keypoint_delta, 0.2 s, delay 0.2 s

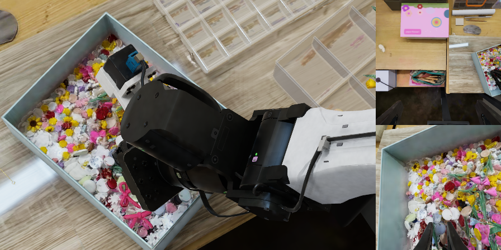R -65 810 238, -58 77 27, 71 31 63, 20. L -284 531 85, -24 89 39, 86 1 51, 95. Camera 844, 0 95 31, 100 0 0

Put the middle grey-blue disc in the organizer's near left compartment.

R499501500496498498503501504 L500500500
